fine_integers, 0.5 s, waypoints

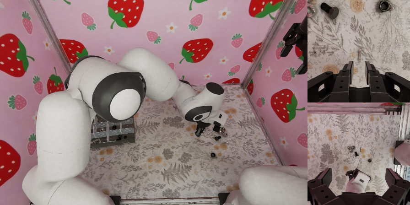R 321 -385 519, 0 0 -100, -100 -1 0, 85. L 336 -176 75, 0 0 -100, -85 53 0, 20. Camera -114 53 866, 64 0 -77, -2 -100 -2
32118,-38533,51888,22296,-22066,3,8495,33553,-17583,7513,-15261,27423,10,1966

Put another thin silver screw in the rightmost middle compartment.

32116,-38540,51899,22307,-22077,15,8500,33286,-17595,2025,-15151,27476,20,1447
